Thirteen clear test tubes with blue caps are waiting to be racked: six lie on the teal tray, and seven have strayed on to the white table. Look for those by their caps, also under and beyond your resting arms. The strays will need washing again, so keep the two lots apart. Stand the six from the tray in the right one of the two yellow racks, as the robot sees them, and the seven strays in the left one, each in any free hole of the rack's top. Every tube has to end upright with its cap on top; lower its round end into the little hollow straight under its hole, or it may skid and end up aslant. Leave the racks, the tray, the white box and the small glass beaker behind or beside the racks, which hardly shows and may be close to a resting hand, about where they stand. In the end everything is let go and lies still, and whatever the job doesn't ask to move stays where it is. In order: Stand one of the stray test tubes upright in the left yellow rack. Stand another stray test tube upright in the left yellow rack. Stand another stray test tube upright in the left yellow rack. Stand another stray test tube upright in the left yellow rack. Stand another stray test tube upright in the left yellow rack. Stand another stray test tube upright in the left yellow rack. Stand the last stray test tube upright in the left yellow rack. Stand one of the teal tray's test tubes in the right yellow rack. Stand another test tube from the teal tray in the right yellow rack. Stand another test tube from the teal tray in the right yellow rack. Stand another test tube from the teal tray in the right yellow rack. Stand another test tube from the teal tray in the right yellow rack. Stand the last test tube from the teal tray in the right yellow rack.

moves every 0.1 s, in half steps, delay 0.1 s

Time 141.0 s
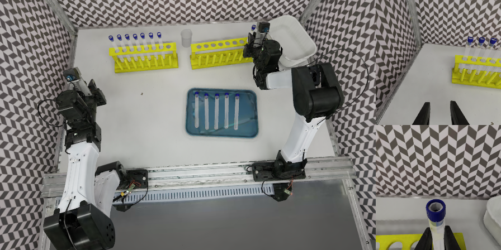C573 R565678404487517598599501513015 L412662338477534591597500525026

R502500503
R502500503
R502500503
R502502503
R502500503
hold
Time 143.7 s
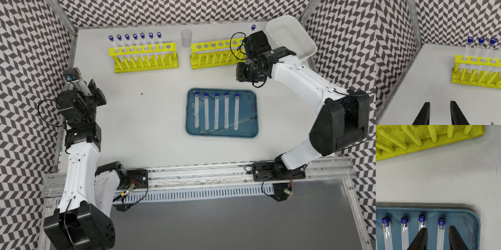C573 R554686352495597525600507495026 L412662338477534591597500525025

R498546386436508503500
R498534416455506502500
R499518442471506501500
R501508456481504501500
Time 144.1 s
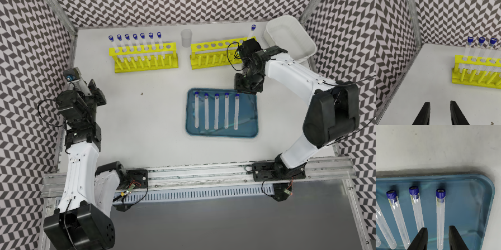C573 R553692343493600504599507491026 L412662338477534591597500525025

R501504460483502500500
R504504461484502499500
R505504462484502499500
R505504462486502498500
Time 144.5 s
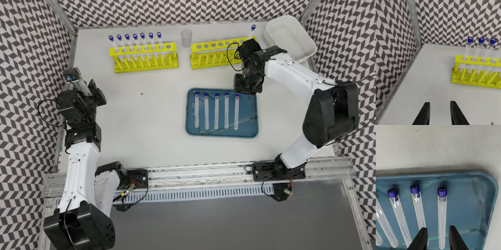C573 R553692342492600503599508490026 L412662338477534591597500525025

R505504465486502498500
R505502472489500498500
R504500485494500499500
R503498493
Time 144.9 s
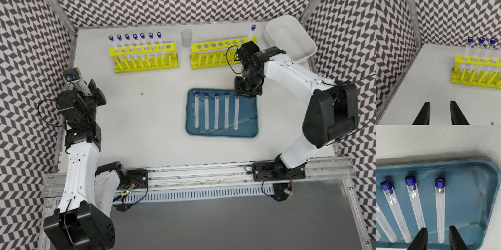C573 R553693338493600497599506489026 L412662338477534591597500525025

hold
R500496503
R500496503
R500496503
R500496503
R500496503
R500496503
R500496503
